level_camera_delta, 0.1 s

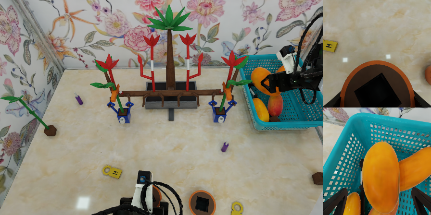R 402 588 544, -19 71 67, 97 2 26, 93. L -72 620 127, 8 78 62, 99 0 -12, 76. Camera 710, -4 80 59, 100 5 0

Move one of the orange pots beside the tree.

R500500500500500500501 L466458550487488494496
